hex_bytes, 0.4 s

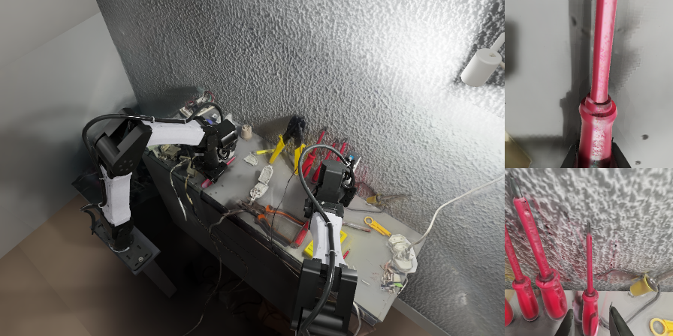R 270 846 504, 53 52 67, 80 -4 -60, 26. L -136 969 581, 0 100 -2, 79 -1 -62, 23. Camera 986, 0 84 54, 100 0 0

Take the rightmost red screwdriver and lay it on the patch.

7FA8018037FB7FB7F9B4C81D8147F27ED824805DC9
